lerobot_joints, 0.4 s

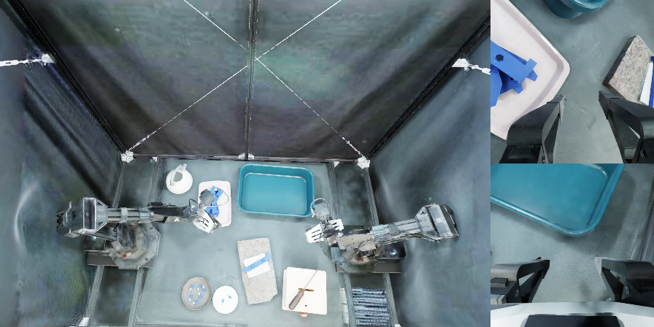R joints 8 -36 63 -35 59 95, 78 -286 100, 47 19 -86, 37 -93 0, 61. L joints 17 -12 52 -21 11 -20, 81 119 96, 10 -62 -78, -61 -66 45, 35. Camera -219 19 1258, 45 -1 -89, 2 -100 2
{"right_j1.pos": 8.1, "right_j2.pos": -35.5, "right_j3.pos": 62.6, "right_j4.pos": -35.5, "right_j5.pos": 59.5, "right_j6.pos": 95.2, "right_grip.pos": 100, "left_j1.pos": 16.8, "left_j2.pos": -11.7, "left_j3.pos": 51.9, "left_j4.pos": -20.6, "left_j5.pos": 11.3, "left_j6.pos": -20.3, "left_grip.pos": 58}

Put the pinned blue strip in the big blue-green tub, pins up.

{"right_j1.pos": 8.1, "right_j2.pos": -35.5, "right_j3.pos": 62.6, "right_j4.pos": -35.5, "right_j5.pos": 59.5, "right_j6.pos": 95.2, "right_grip.pos": 100, "left_j1.pos": 24.4, "left_j2.pos": -7.2, "left_j3.pos": 40.6, "left_j4.pos": -12.6, "left_j5.pos": 29.7, "left_j6.pos": -37.0, "left_grip.pos": 56}
